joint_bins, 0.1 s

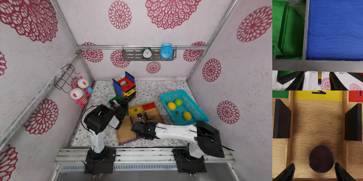R joints 71 99 62 -36 20 50, 173 16 57, 43 13 -89, 32 -95 2, 74. L joints -28 113 27 84 -16 -92, 407 144 123, 98 -20 -2, 2 -1 100, 48. Camera -61 61 800, 64 0 -77, -1 -100 0

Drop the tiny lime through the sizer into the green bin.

126 122 131 121 126 124 205 127 125 124 128 127 128 137
